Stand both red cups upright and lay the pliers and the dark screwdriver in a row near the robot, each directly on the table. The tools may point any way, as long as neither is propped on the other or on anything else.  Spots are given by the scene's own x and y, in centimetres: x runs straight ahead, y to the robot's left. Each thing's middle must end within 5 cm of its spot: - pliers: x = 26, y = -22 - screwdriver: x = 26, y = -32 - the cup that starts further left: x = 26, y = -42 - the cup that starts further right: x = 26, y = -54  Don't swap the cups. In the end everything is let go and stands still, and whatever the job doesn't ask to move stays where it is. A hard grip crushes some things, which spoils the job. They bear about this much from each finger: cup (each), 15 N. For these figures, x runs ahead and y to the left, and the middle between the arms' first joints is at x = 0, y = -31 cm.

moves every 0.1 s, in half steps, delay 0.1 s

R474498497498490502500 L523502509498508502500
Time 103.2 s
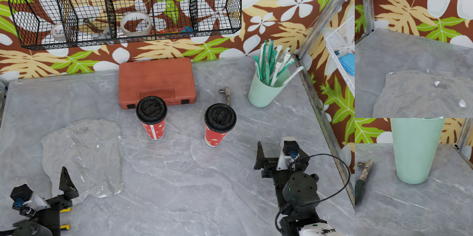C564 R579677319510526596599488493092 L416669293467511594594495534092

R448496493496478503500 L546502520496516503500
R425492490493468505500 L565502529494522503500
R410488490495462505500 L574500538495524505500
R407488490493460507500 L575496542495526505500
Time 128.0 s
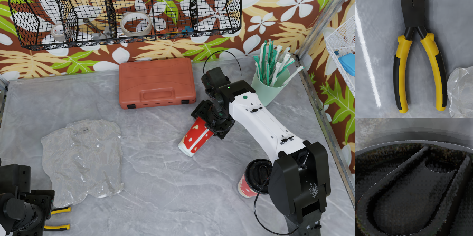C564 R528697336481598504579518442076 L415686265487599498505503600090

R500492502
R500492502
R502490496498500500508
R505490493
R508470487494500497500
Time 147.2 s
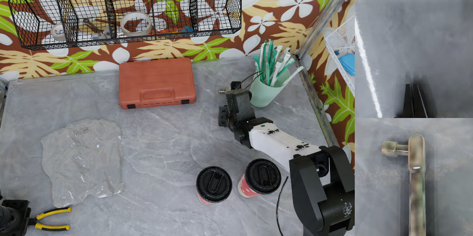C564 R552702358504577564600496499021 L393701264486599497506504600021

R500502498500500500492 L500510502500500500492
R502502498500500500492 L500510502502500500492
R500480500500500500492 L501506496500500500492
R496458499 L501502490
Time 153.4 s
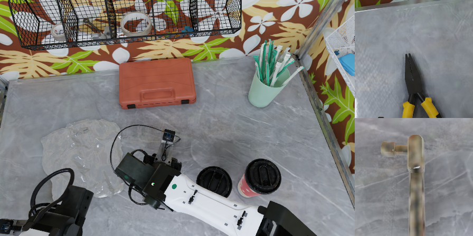C564 R496688308512578561597504476021 L407685260421560506512506599045

R525548415498490484490
R527530417502484488490
R528508421505478493490
R522490424508476499490
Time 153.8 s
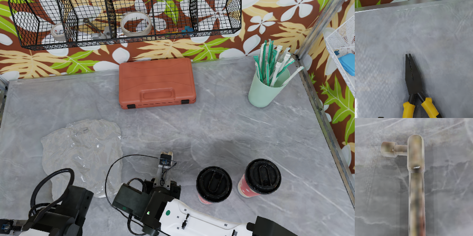C564 R498696293512580559599497484021 L407685260420560506512506599045

R521492432508474499490
R522504440506476497490
R522512454505480495490
R524522469505486493490
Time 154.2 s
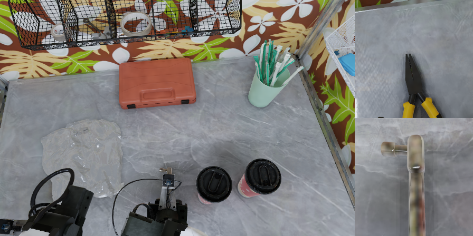C564 R500695281502579561600500497020 L407685260420560506512506599045

R525524479505490493490
R526526485505492493490
R524522489505494493490
R521516493505494495490
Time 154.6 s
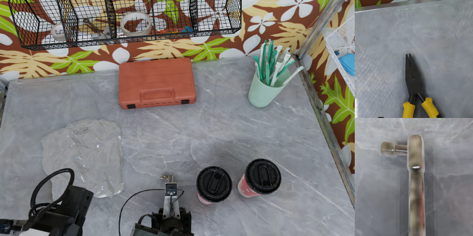C564 R502699277500579561600499502020 L407685260420560506512506599045

R519508496505496495490
R520510499505496495490
R520514499505496493490
R525518497503498492490
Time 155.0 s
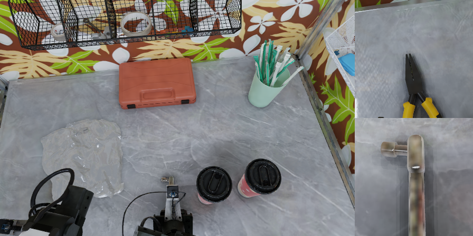C564 R502700276498579562600501503020 L407685260420560506512506599045

R525518497503498490490
R522514499503498490490
R520512499503498490490
R520510499503498490490
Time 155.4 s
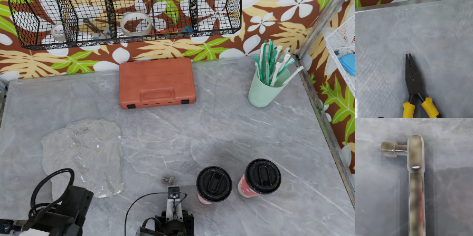C564 R503701276497578562600501503020 L407685260420560506512506599045

R522512499503498490490
R522512499503498490490
R522510499504498488490
R518506500503498490490
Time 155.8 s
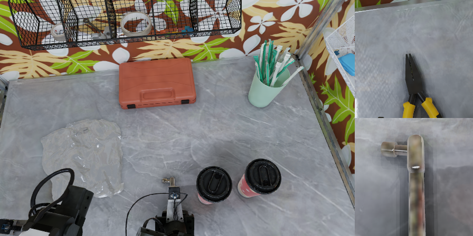C564 R503702276497578562600501503020 L407685260420560506512506599045

R514506500501498492490
R514506500501500494490
R508504499
R506504499
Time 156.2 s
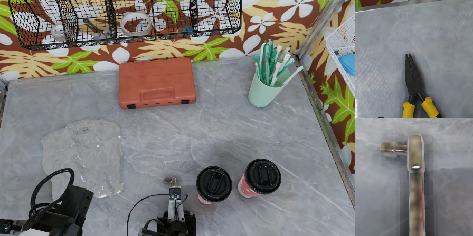C564 R505702276499577564600498504020 L407685260420560506512506599045

R504502499
R504502499
R504502499
R502502498
hold
R502502498498500500520
R500502498498500500520
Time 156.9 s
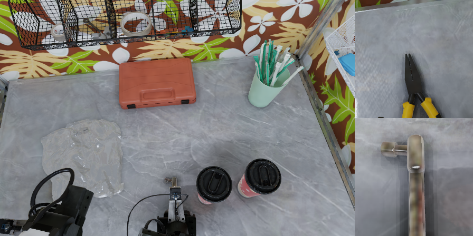C564 R505702276499577564600498504023 L407685260420560506512506599045

R500502500498500500514
hold
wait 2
R497482490 L488510500
R497460479 L473520503
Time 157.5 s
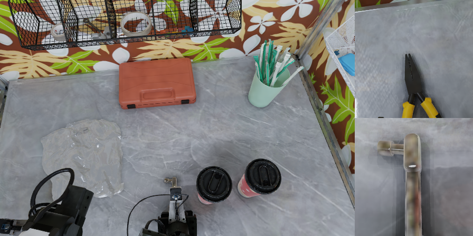C564 R506702276500577564600496504039 L407685260421560506512506599045

R496440467498500500500 L461530503
R493422461500500500500 L457540503
R501420458501500496500 L461544507
R520428458499502490500 L462546513502508500500
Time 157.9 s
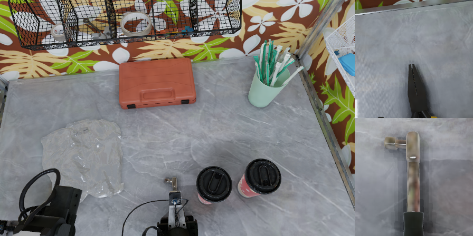C564 R506695271501578562600495506039 L401689259421561504510506599045

R524452473502502488500 L476534513504508501500
R533460480503502492500 L482532514504508501500
R536462486504502497500 L484530516506506501500
R534460486506502501500 L483532510
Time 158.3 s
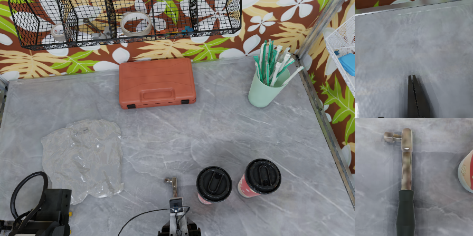C564 R509688266504579561599490507039 L396694260421561504511508599045

R528468489506502501500 L487526506
R521476493506502501500 L491520507
R519480494506502503500 L495516507
R517480494507502505500 L494518501
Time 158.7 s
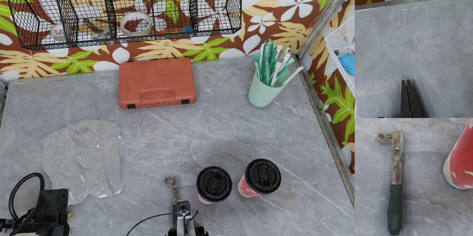C564 R512684264503579561599491506039 L394697261421560505512507599045

R513476496507504507500 L496516499
R510476497507504509500 L496516498
R510478497507504509500 L496516498
R512478498507504507500 L494516497
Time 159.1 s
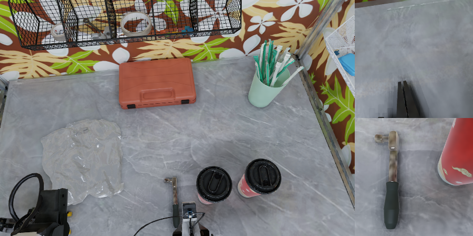C564 R514681263501579561600494505039 L394699262421560506513506599045

R506482499507502505500 L497514496
R504488501506502503500 L499512496
R502492502506502503500 L501514494
R501494504506502501500 L501514494
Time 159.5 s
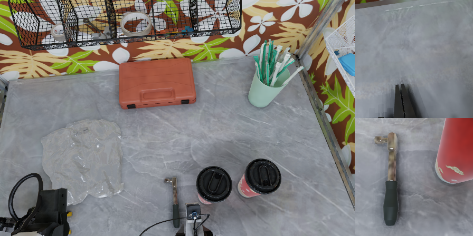C564 R515680262500579561600497505039 L393699262420560506513506599045

R501494504506502501500 L501512492
R501492504506500501500 L503512492
R501494504506500501500 L503514492
R500494502 L503514492
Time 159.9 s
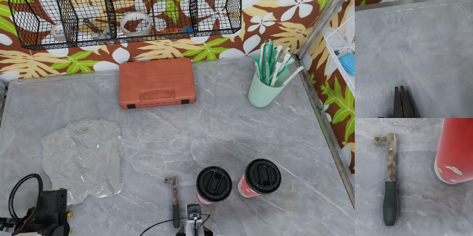C564 R515680262500579561600497504039 L393699262419558507513505599045

R500496502 L503512492497500494500
L505512493497500494500
L505512493497500494500
L505512493497500494500
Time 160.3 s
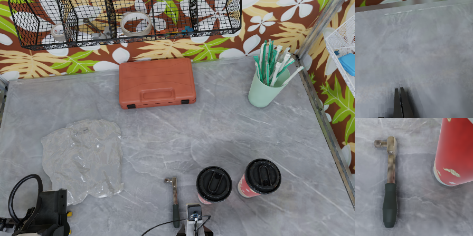C564 R516679262500578563600497504039 L392699262419558508513505599045

L505512493497500494500
L505512493497500494492
L505512493497500494492
L505512493497500494484
L506510497499500494484
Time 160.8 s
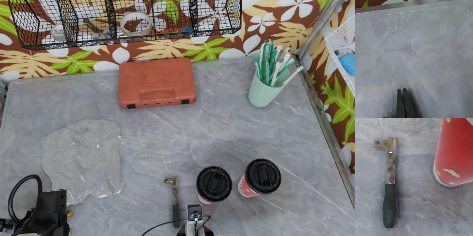C564 R516679262500578563600497504039 L392699262419558507512506599035

L508510497499502494484
L508510497497502494484
L509512495497502494486
L509510495497502494492
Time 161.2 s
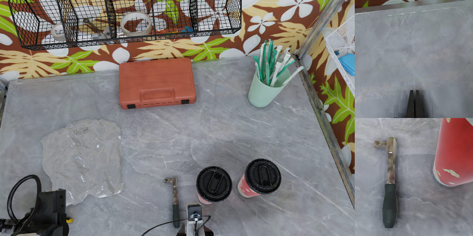C564 R516679262500578563600497504039 L392699262419558507512505599021

L508510497497502494492
L508510497497502494492
L508510497497502494490
L508510497499502494490
